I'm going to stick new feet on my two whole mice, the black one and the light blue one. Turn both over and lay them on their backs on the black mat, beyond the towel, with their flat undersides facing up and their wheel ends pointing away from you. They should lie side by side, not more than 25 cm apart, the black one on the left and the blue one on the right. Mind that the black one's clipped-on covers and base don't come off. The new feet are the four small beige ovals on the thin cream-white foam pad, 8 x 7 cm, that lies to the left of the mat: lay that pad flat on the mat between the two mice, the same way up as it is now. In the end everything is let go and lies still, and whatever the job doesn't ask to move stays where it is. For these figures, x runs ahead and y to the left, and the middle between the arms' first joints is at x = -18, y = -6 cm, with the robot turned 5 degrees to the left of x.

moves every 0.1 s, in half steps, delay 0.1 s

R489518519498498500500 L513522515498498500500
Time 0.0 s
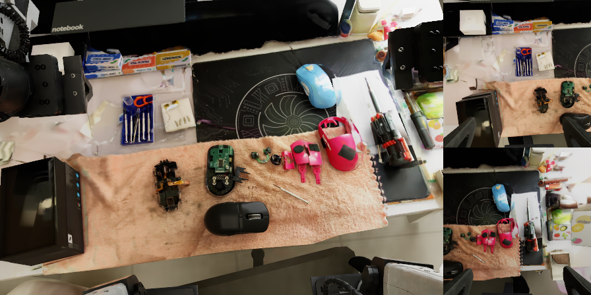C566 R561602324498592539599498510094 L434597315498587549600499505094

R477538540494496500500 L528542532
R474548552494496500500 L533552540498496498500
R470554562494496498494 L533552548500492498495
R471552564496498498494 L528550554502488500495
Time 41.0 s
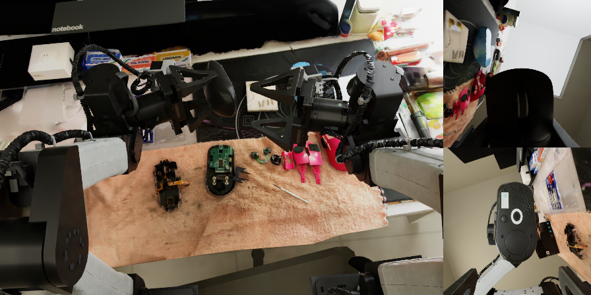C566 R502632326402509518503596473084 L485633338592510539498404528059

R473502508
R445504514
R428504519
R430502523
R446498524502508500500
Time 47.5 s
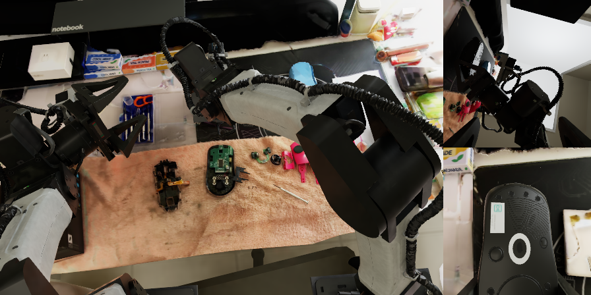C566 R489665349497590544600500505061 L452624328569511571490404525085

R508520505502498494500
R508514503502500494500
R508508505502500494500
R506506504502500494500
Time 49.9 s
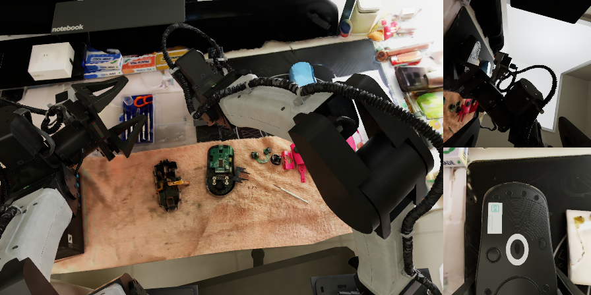C566 R489668349499589545600497507075 L452624328569511571489404526085

R498492500
R498490502
R500490502
R500466502
R498442500
R500404494
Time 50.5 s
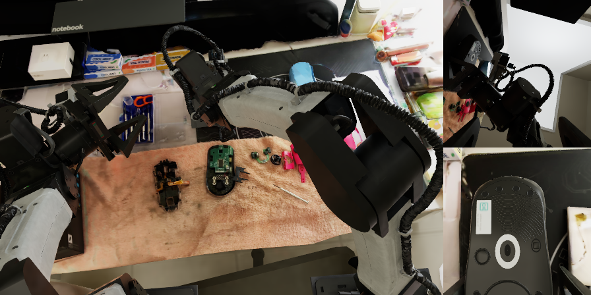C566 R490669348501590544600496507082 L452624328569511571489404526085

R503366492506500504500
R518346477508502507500
R533348460506502504500
R531398462
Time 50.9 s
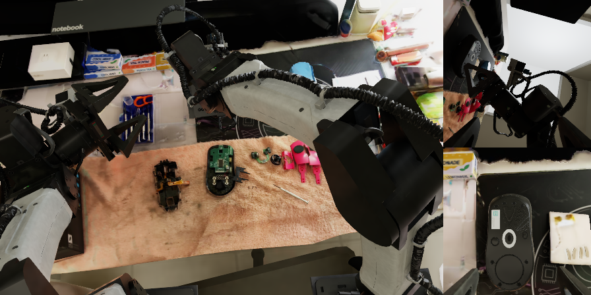C566 R491655347500590545600497507082 L452624328569511571489404526085

R520442473
R509474487
R503482492
R500480498
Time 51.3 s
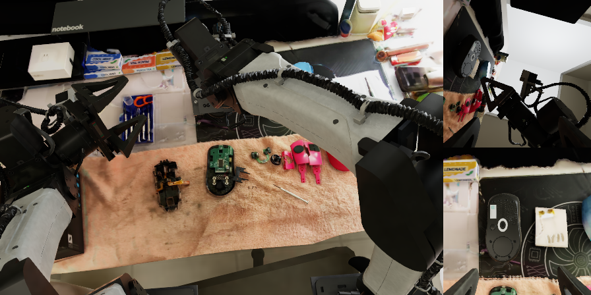C566 R494647343501590544600496507082 L452624328569511571489404526085

R498478500504502504500
R496478502506502504500
R496478502506502504500
R496478502506500504500
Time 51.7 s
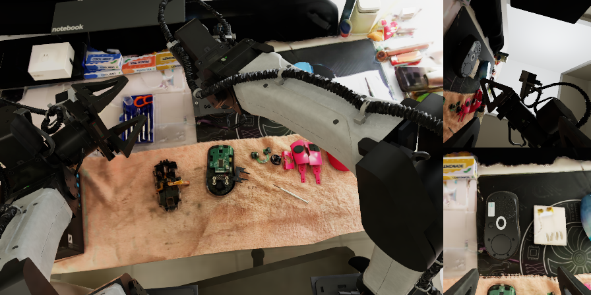C566 R495647343501590543600496506082 L452624328569511571489404526085

R498482504
R500490504
hold
hold
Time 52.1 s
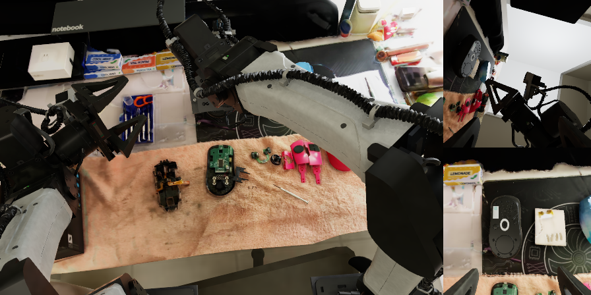C566 R494644343499589545600497506082 L452624328569511571489404526085

hold
hold
hold
hold
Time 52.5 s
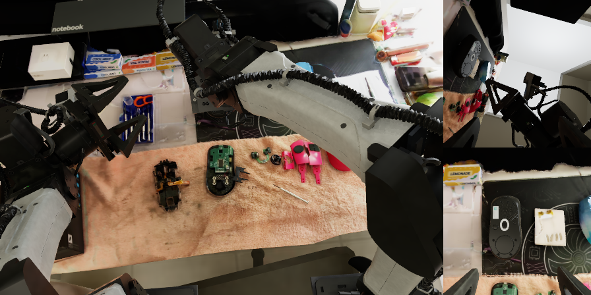C566 R494644343500589545600497506082 L452624328569511571489404526085

hold
hold
hold
hold
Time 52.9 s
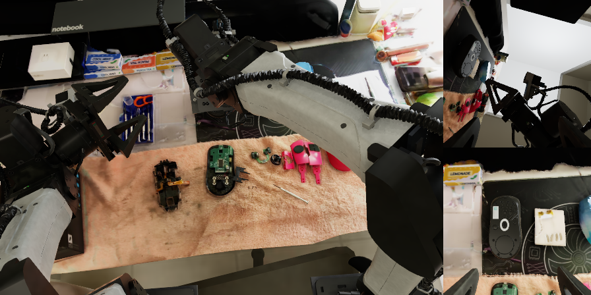C566 R494644343500589545600497506082 L452624328569511571489404526085

hold
hold
hold
hold
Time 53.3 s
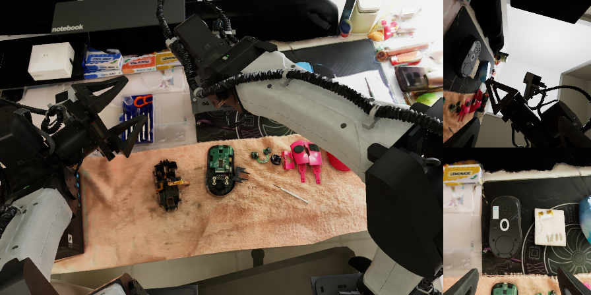C566 R494644343500589545600497506082 L452624328569511571489404526085

done
